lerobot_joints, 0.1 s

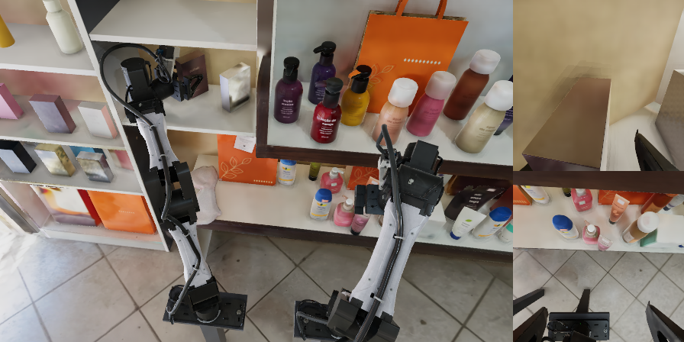R joints -22 63 92 -92 -9 -20, 191 -225 312, 49 -2 -87, 1 -100 3, 92. L joints 29 112 114 -8 61 6, 524 297 415, 84 -54 -5, -54 -84 -2, 67. Camera -287 19 955, 65 7 -76, 11 -99 1
{"right_j1.pos": -21.8, "right_j2.pos": 62.6, "right_j3.pos": 92.1, "right_j4.pos": -91.6, "right_j5.pos": -9.0, "right_j6.pos": -20.0, "right_grip.pos": 100, "left_j1.pos": 28.6, "left_j2.pos": 111.7, "left_j3.pos": 113.7, "left_j4.pos": -8.3, "left_j5.pos": 61.4, "left_j6.pos": 6.2, "left_grip.pos": 73}

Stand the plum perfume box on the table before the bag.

{"right_j1.pos": -21.8, "right_j2.pos": 62.6, "right_j3.pos": 92.1, "right_j4.pos": -91.6, "right_j5.pos": -9.0, "right_j6.pos": -20.0, "right_grip.pos": 100, "left_j1.pos": 28.3, "left_j2.pos": 113.9, "left_j3.pos": 114.0, "left_j4.pos": -9.0, "left_j5.pos": 60.6, "left_j6.pos": 6.4, "left_grip.pos": 64}
